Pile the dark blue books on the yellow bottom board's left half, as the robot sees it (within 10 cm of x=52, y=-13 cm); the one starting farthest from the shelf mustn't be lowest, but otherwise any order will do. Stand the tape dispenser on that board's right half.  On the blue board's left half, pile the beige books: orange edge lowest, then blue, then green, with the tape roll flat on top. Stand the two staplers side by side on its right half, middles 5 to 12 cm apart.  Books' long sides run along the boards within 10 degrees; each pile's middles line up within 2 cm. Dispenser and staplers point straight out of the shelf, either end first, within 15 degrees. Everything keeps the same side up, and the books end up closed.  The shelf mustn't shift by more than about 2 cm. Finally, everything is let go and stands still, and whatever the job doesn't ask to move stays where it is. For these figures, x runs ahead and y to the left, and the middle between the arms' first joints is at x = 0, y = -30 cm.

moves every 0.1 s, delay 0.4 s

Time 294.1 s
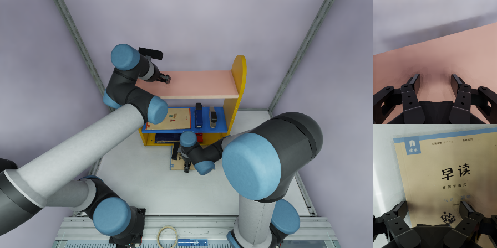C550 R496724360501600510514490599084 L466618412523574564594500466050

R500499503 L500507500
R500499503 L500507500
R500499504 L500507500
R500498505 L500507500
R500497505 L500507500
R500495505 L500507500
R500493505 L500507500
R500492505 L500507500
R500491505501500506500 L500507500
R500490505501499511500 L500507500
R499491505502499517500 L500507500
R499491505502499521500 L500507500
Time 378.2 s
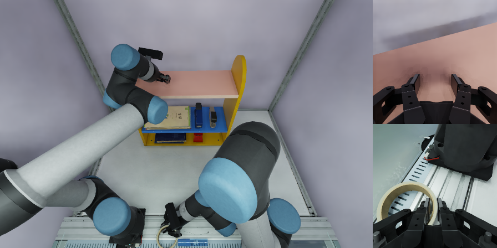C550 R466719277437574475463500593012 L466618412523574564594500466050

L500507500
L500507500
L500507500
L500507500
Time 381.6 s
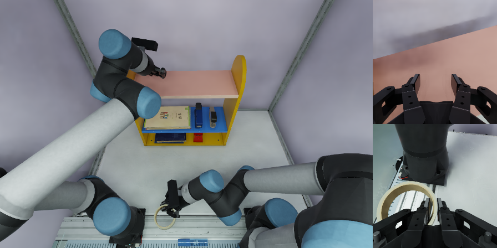C550 R467695295434575490486500599012 L463607407523575563594500466050

R502486515500506501490
R502487514500506501490
R502488513500505500490
R502488512500505500490
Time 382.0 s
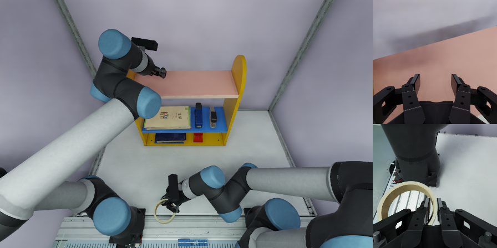C550 R468691300434575494491500600012 L463607407523574563594500466050

R501489512500504500490
R501490511500504500490
R501490510500504500490
R501491509500503500490
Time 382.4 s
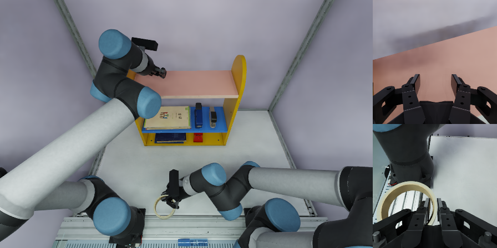C550 R468689303433574497496500600012 L463607407523575563594500466050

R501492508500503500490
R501492508
R501493507500503500490
R502494506
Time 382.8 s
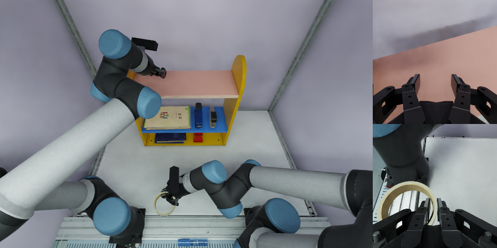C550 R468686306433574499499500600012 L463607407523575563594500466050

R502494506
R502495505
R501495505501502500490
R501495504
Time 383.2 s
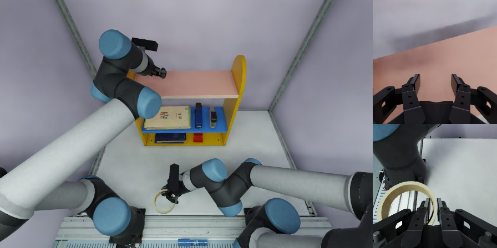C550 R468685307433574500501501600012 L463607407523575563594500466050

R501495504
R501495504
R501495503500502500490
R501496503
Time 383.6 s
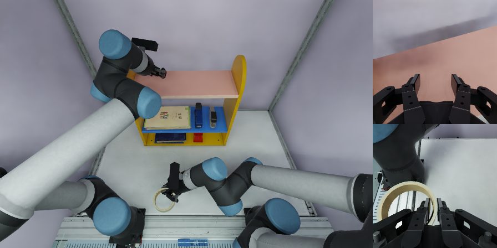C550 R468684308433575501503500600012 L463607407523575562594500466050

R501496503
R501496504
R501496504
R501496504500501501490
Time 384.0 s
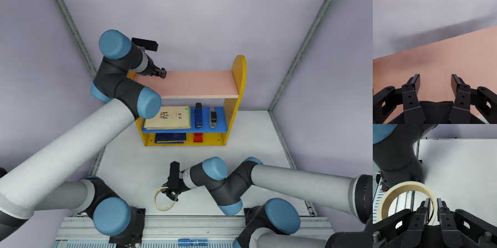C550 R468683309433575502504500600012 L463607407523575562594500466050

R501496503
R501496502
R500497501
R500497501
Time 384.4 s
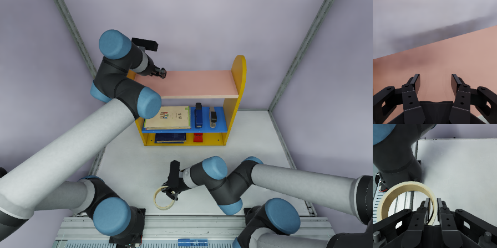C550 R469683310434575503505500600012 L463607407523575562594500466050

R500498500
R500498500
hold
hold
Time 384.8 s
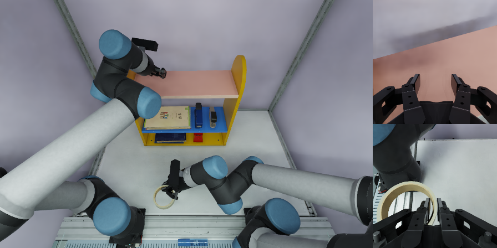C550 R468682310433574503505500600011 L463607407523575562594500466050

hold
hold
hold
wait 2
R501501506500503499490
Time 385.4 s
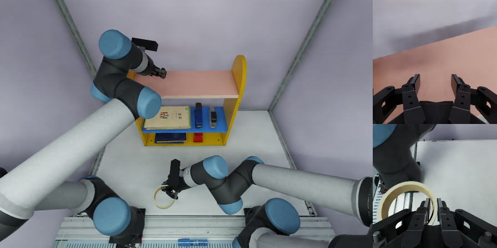C550 R469682311433574503505500600011 L463607407523575562594500466050

R500500520499510497490
R501498542498521494490
R501494566497532492490
R503490587496543492490
R506485602496550492490
R509482608497555494490
R512479605499554497490
R513479592500549499490
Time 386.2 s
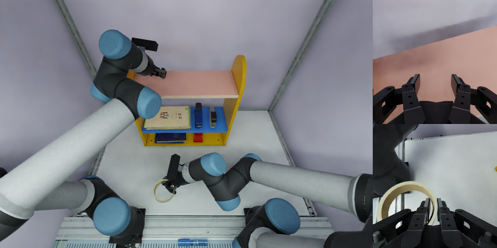C550 R469681321438577514524501597012 L463607407523575562594500466050

R511483571501538500490
R508488547501525501490
R505493528501515500490
R503497515501508500490
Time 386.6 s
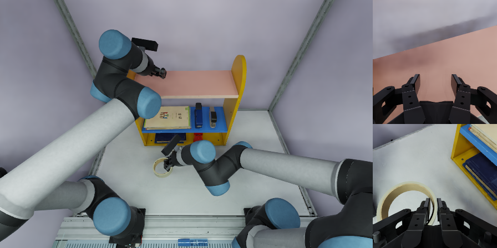C550 R471677346453581536563502577012 L463607407523575562594500466050

R501499507500504500490
R501500504
hold
hold
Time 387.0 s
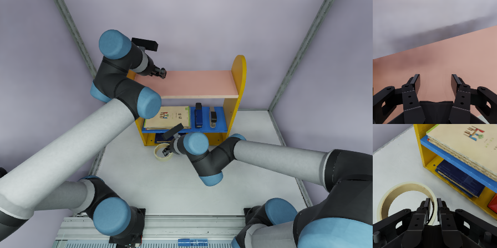C550 R473674357461580546578501563011 L463607407523575562594500466050

R500501506500502499490
R501500522500509499490
R502498544501520499490
R504497567502531499490
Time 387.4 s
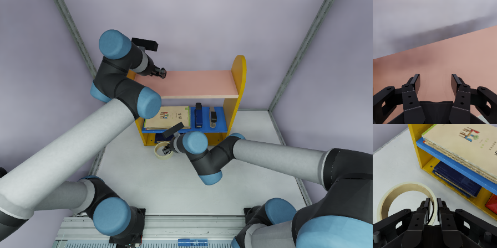C550 R473673358462580547579501562011 L463607407523575562594500466050

R506496586504540500490
R507495595506545501490
R508495595508546502490
R509495586509542502490
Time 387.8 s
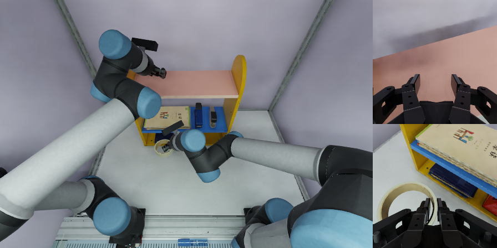C550 R474673365468580550585501553011 L463607407523575562594500466050

R507496567508533502490
R505497544506522501490
R503499525503513501490
R502500513502506500490
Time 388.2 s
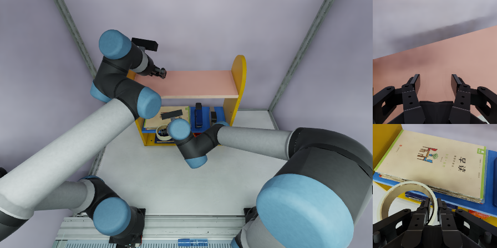C550 R475672387488577562598500519012 L463607407523575562594500466050

R501500505
R501500502
hold
hold
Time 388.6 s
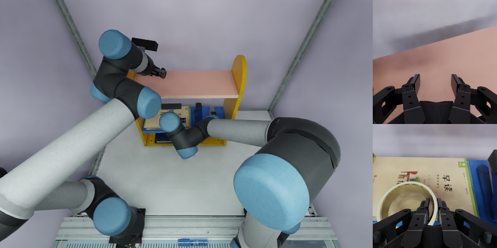C550 R477671398499574567600500501011 L463607407523575562594500466050

hold
R500501506
R500502512
R499503517
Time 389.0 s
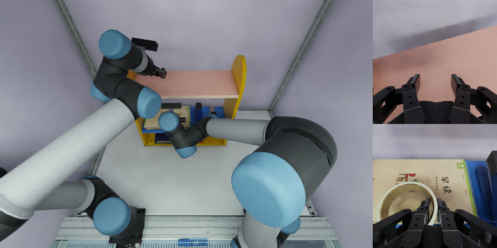C550 R477671398500574567600500500011 L463607407523575562594500466050

R499504519
R499504519
R499504518
R500504517
R500503516
R500503515
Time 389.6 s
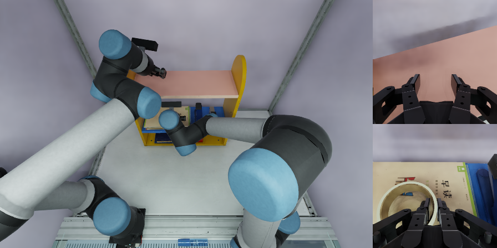C550 R477672402500574567600500500011 L463607407523575563594500466050

R499502513
R499502512
R499502510
R499502508
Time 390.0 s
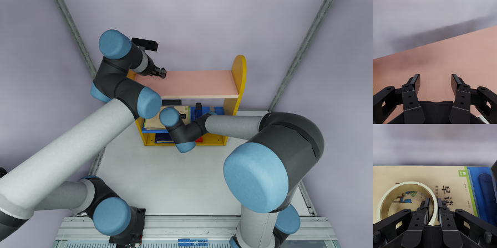C550 R477673406500574567600500500011 L463607407523575563594500466050

R500503507
R500503506
R500503506
R499504505
